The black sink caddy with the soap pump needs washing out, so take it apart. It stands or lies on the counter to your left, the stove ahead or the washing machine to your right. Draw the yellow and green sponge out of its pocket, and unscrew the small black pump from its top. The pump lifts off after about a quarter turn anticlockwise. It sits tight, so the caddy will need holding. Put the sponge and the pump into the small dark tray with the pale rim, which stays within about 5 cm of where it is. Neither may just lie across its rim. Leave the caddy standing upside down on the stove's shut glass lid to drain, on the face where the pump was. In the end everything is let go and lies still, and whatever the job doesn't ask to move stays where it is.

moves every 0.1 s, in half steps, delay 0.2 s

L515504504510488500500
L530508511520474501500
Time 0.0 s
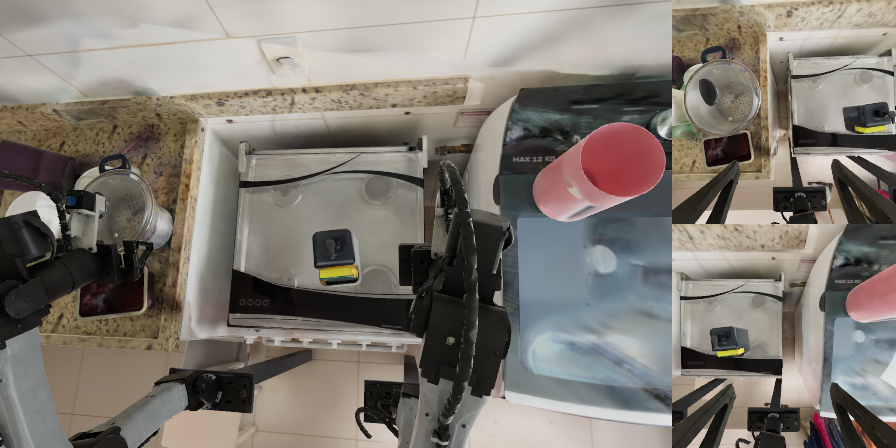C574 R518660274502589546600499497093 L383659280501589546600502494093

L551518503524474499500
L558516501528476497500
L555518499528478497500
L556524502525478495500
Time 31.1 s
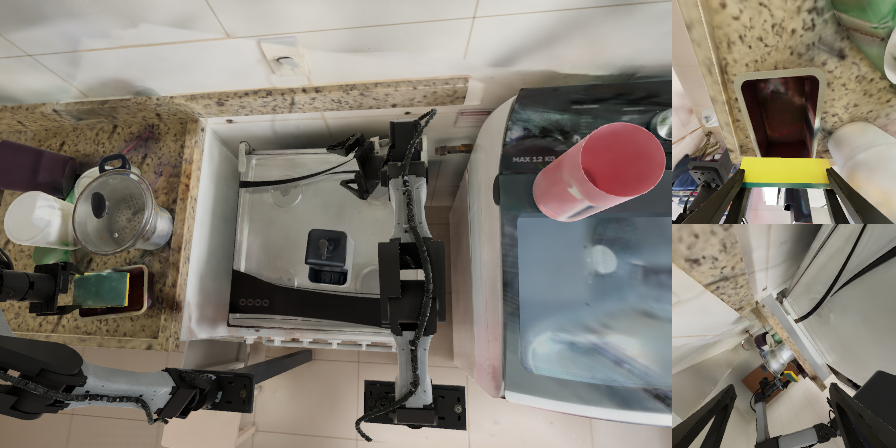C574 R466713334412540524520579442092 L321707264507600501495499600068

R499492504 L487502500495494496500
R499494504 L493498496496496499490
R500494503 L497494495
R500496503 L501492493497496500504
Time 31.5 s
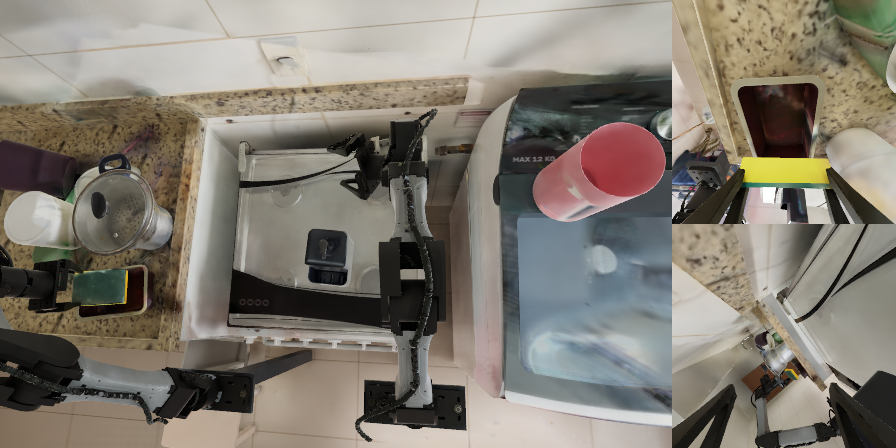C574 R467713334412540525520579442092 L319708265509600499493501600068

L499490494
L499490494
L498492496
L499494494
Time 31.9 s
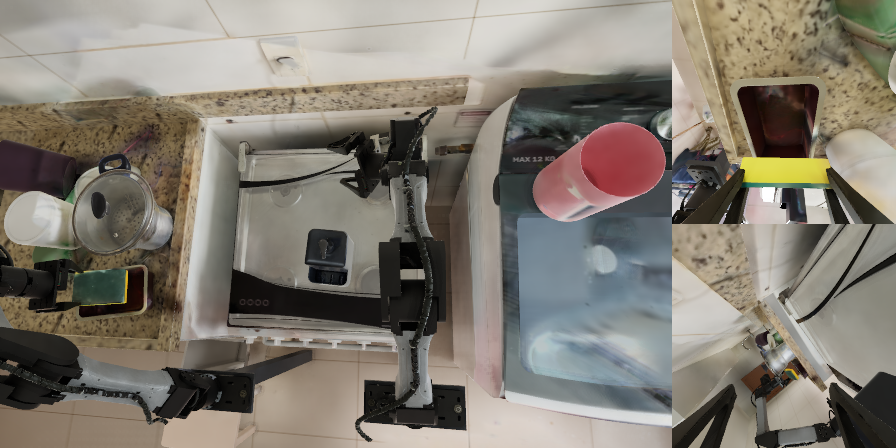C574 R467712334412539525520580443092 L319708265510599499492502600068

L498496496
L498496496
L498496499502500501490
L498498499502500501504
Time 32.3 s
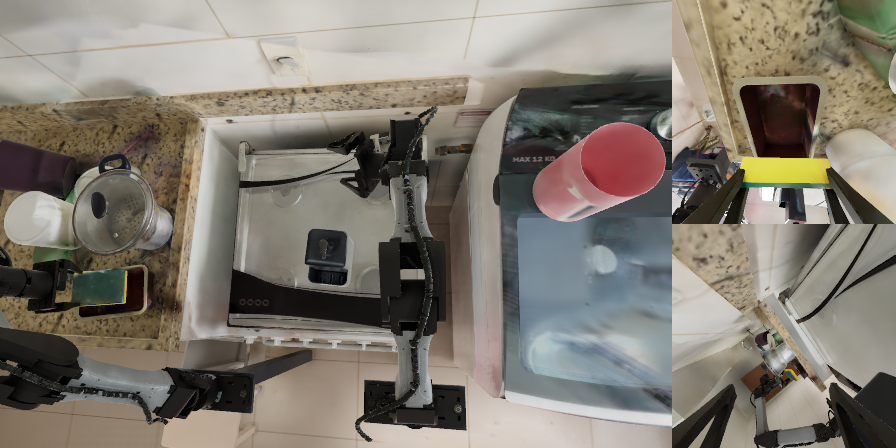C574 R467712334412539525520580444092 L319708265510599499491502600068

hold
hold
hold
hold
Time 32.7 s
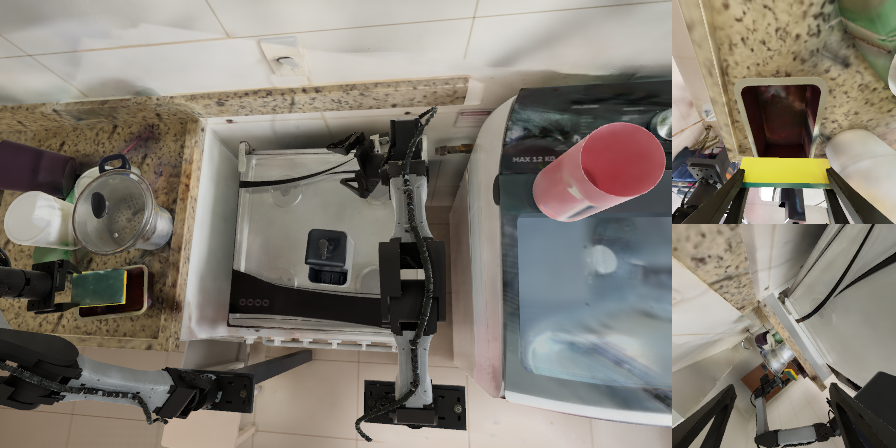C574 R467712334412540525520580443092 L319708265510599499491502600068

L496516499500500503500
L491534498499496504500
L493556496
L493568496497496503500
L491570498
L492568501
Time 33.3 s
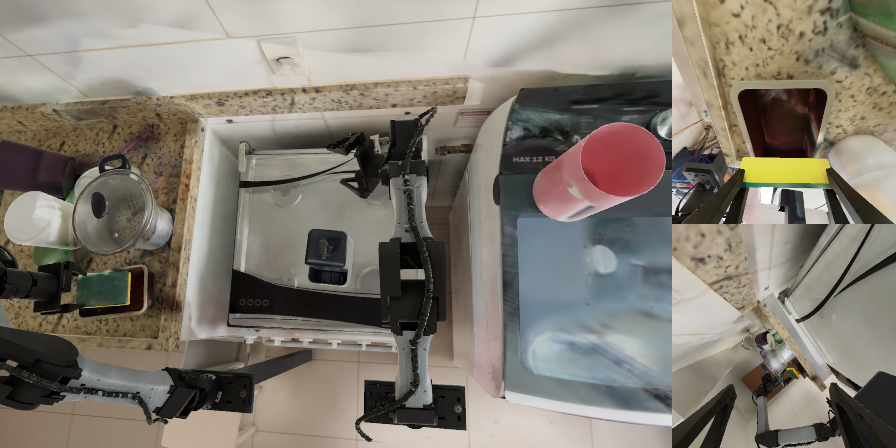C574 R467712334412540525520580443092 L319713264510599498490503599068

L492560501
L494554501497498500500
L494540501497498500520
L496532499497498500520
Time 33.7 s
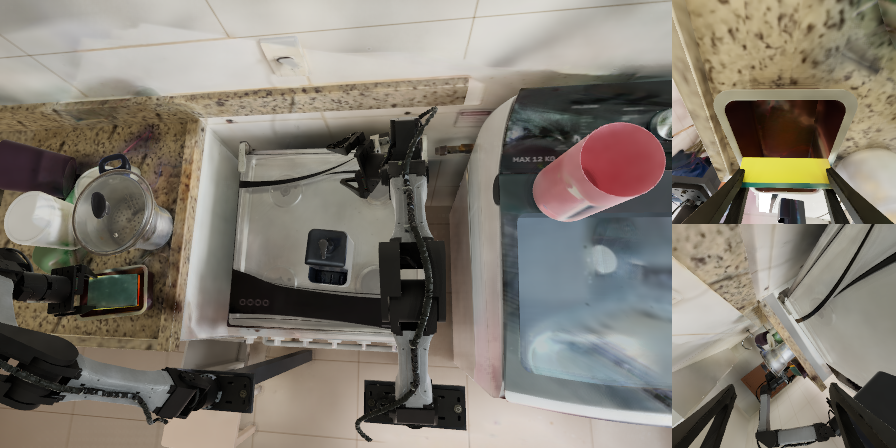C574 R467712334412540525520580443092 L319721264509600499489502599068

L500524497497498497513
L501520496
L501520496
L503520497
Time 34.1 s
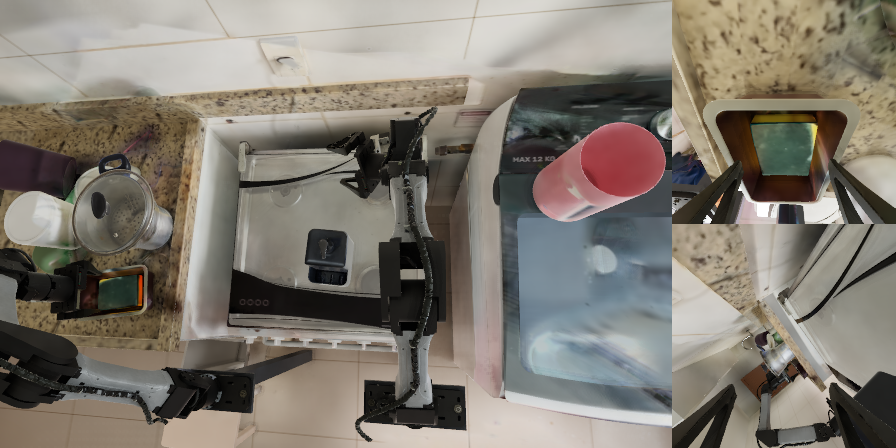C574 R467712334412540525520580443092 L318722264508600499489502599087

L506496492
L509466489495500496500
L517434480498508499483
L523406472502514501483
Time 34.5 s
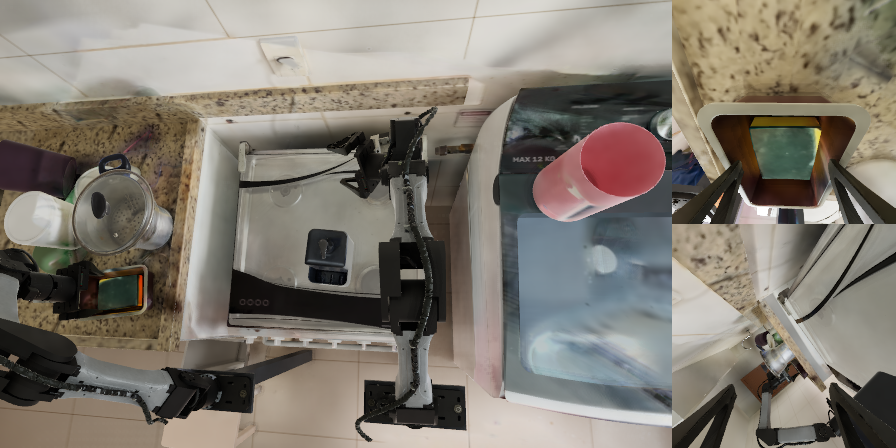C574 R467712334412540525520580443092 L319724264510599498489503599087

L539402462506524505490
L555404455509534508500
L562426456508536506500
L577448463504538501500
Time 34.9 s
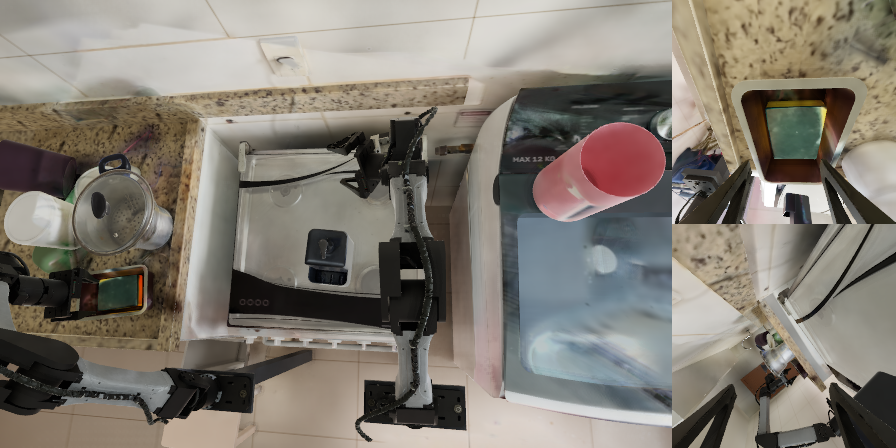C574 R467712334412540525520580443092 L322715260510599498494503600071

L583464472504538501500
L587470479504540501500
L593468491507542504500
L594466502509542505500
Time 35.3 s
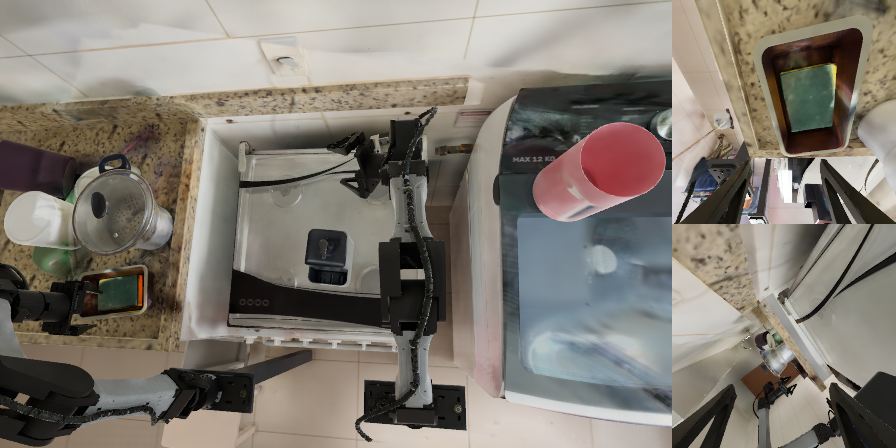C574 R467712334412540525520580443092 L332708253508600499508500600071

L596472506507542504500
L596476512509540502500
L595478513507538501500
L597480515507538501500
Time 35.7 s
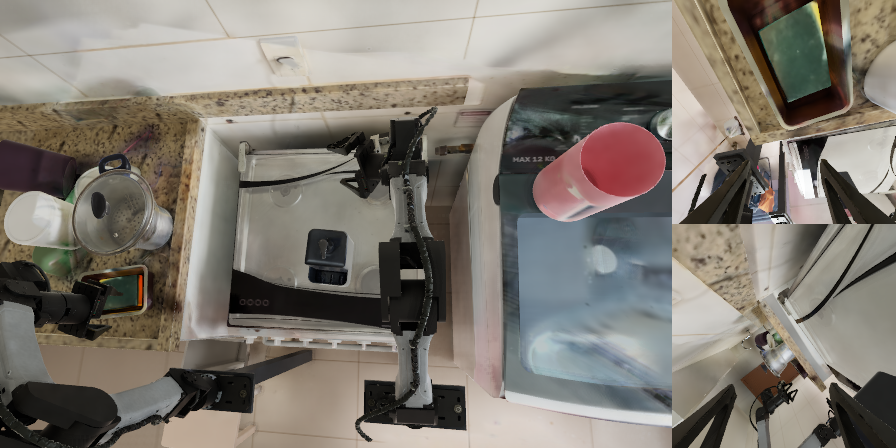C574 R467712334412540525520580443092 L347704253506600500528498596071

L568482509507526501500
L566482511507524501500
L574482514507526501500
L590482520507532501500
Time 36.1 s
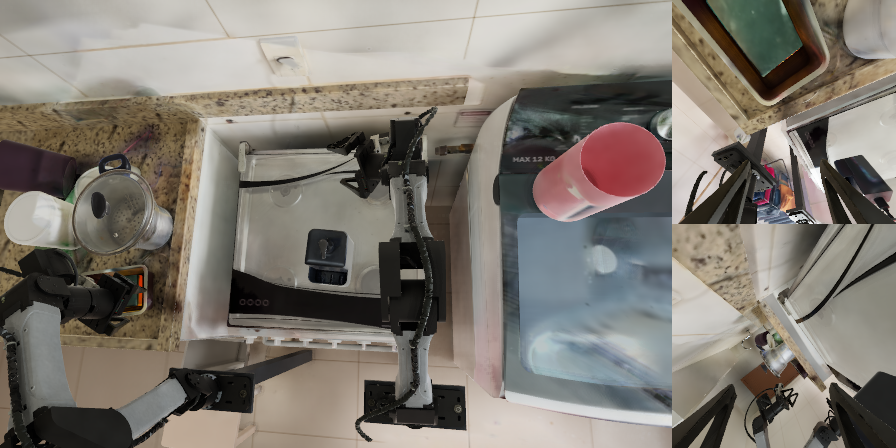C574 R467712334412540525520580443092 L359702256504600501546497589071

L597478520507534501500
L592476521508530499500
L587478520507528498500
L587476520507530498500
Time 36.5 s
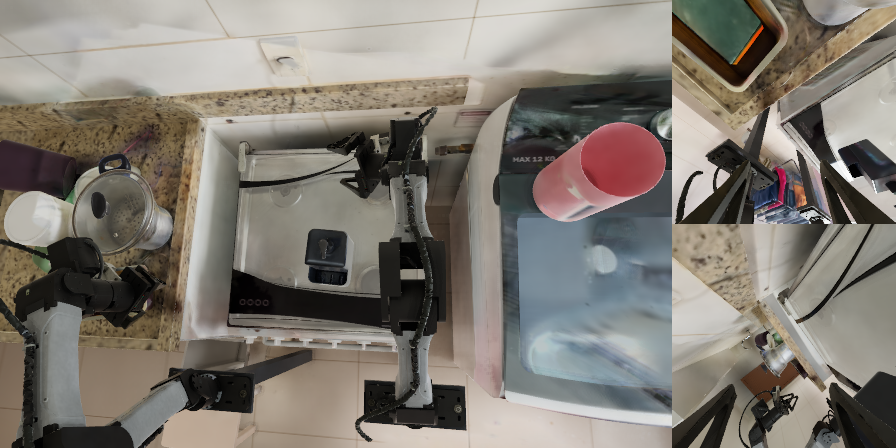C574 R467712334412540525520580443092 L372700260503600503561496579071

L587472523508530499500
L586468527510530500500
L585466531511530499500
L584468533510530500500
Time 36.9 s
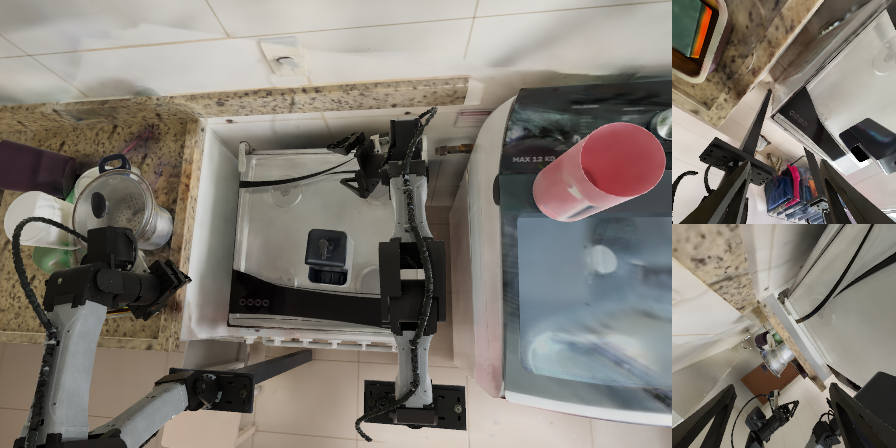C574 R467712334412540525520580443092 L386699263504600503575495566071

L581472530508530499500
L582474529507530501500
L582476529509530502500
L584476530509530502500
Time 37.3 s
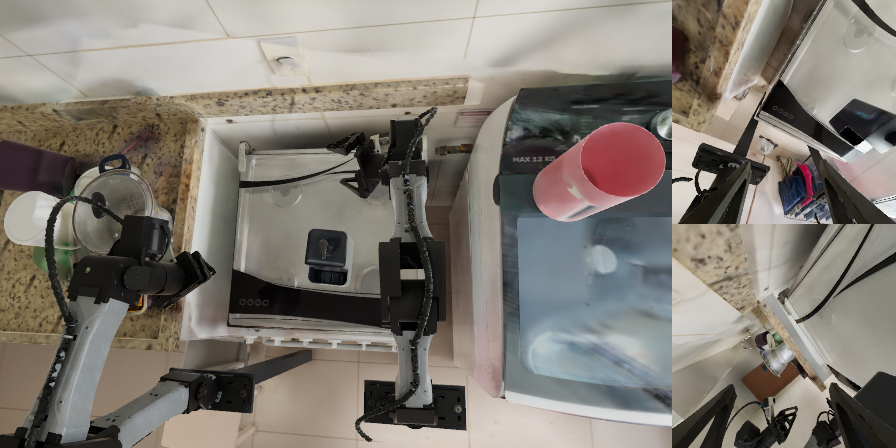C574 R467712334412540525520580443092 L400696268505600506586493551071

L584478530509530502500
L584480533512530502500
L584480533512532502500
L587484533512532502500
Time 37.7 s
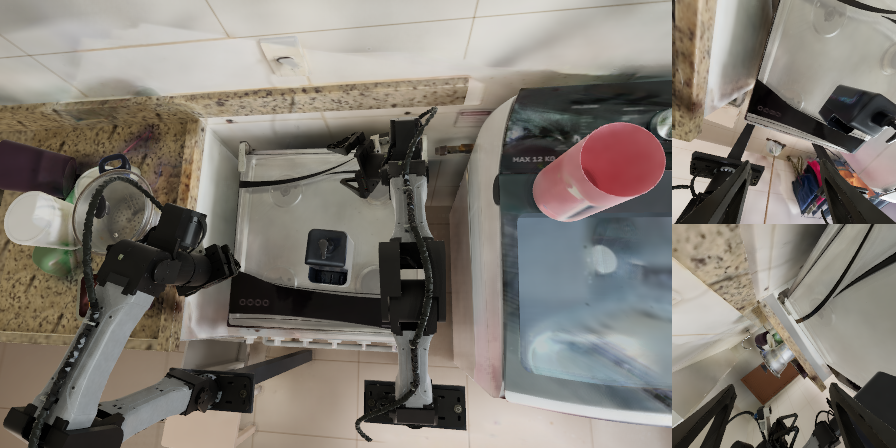C574 R467712334412540525520580443092 L414695272504600506593494535071

L589486534513534500500
L590488532514534501500
L590492532514536501500
L593494535514538501500
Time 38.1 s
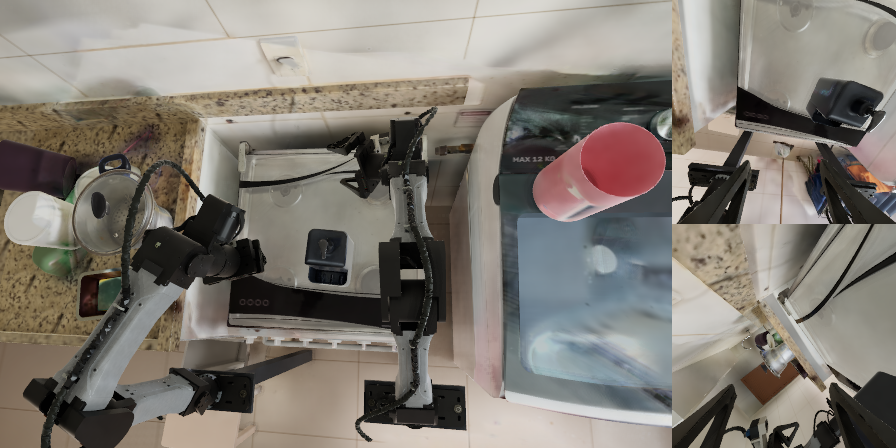C574 R467712334412540525520580443092 L427695276503600507598495519071

L592498537514538501500
L590504535513538503500
L585506531513536503500
L577504529514534501500
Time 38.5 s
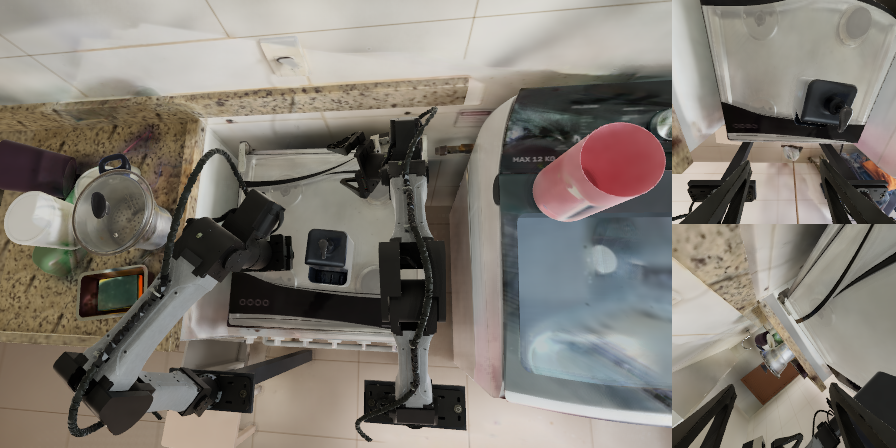C574 R467712334412540525520580443092 L441697280503600510600497501071

L566500526513530500500
L556498523513524500500
L549496519511520499500
L543496514510518500500
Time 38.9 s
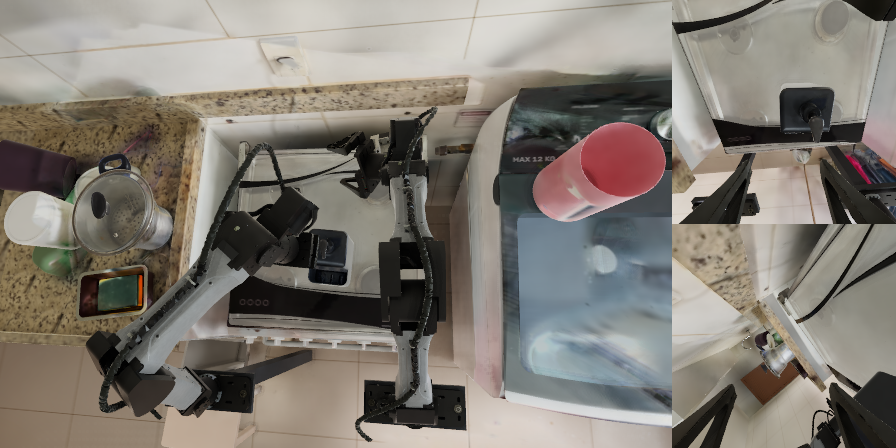C574 R467712334412540525520580443092 L452700284502599512599500487071

L537496512508516499500
L534494512508514499500
L532494511507514498500
L532492511508514496500
